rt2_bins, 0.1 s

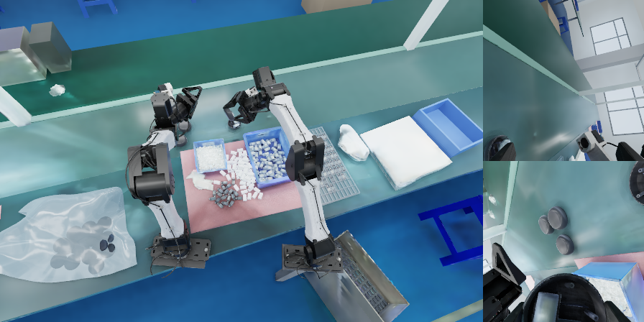R 486 97 162, 10 77 -63, -30 -58 -75, 60. L 520 228 205, 87 -46 -16, -1 -34 94, 78. Camera -151 32 940, 48 1 -88, 7 -100 2

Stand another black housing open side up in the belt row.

0 136 119 120 109 114 133 124 137 137 118 132 146 140 46
